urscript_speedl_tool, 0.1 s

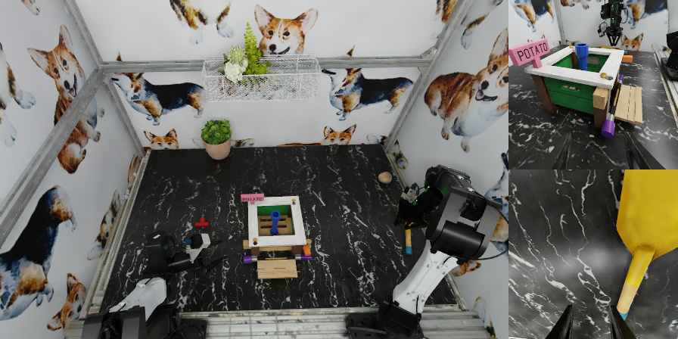R 505 832 443, -20 98 -6, 95 18 -26, 35. L -113 766 328, 92 17 36, 37 1 -93, 51. Camera 891, -1 76 64, 100 1 0

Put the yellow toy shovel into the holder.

speedl(in_tool([0.015, 0.045, -0.006, -0.15, 0.05, 0.07]), a=5) # right
rq_move(164) # right
speedl(in_tool([0.000, 0.000, 0.000, 0.00, 0.00, 0.00]), a=5) # left
rq_move(116) # left
